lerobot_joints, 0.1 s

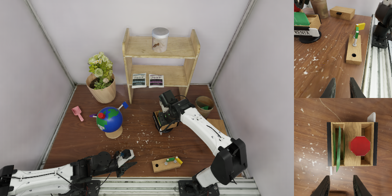R joints 30 86 78 -58 5 12, 309 -147 169, 36 10 -93, 28 -96 0, 37. L joints -70 47 14 7 -1 0, 101 26 120, 31 -85 -43, -94 -34 -1, 25. Camera -125 -42 883, 64 0 -77, 0 -100 0
{"right_j1.pos": 29.8, "right_j2.pos": 86.3, "right_j3.pos": 77.7, "right_j4.pos": -57.7, "right_j5.pos": 5.2, "right_j6.pos": 11.9, "right_grip.pos": 39, "left_j1.pos": -70.5, "left_j2.pos": 46.9, "left_j3.pos": 14.4, "left_j4.pos": 6.9, "left_j5.pos": -0.9, "left_j6.pos": 0.0, "left_grip.pos": 26}

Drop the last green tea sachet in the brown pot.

{"right_j1.pos": 30.7, "right_j2.pos": 87.6, "right_j3.pos": 77.7, "right_j4.pos": -57.9, "right_j5.pos": 4.9, "right_j6.pos": 12.1, "right_grip.pos": 40, "left_j1.pos": -70.5, "left_j2.pos": 46.9, "left_j3.pos": 14.4, "left_j4.pos": 6.9, "left_j5.pos": -0.9, "left_j6.pos": 0.0, "left_grip.pos": 27}
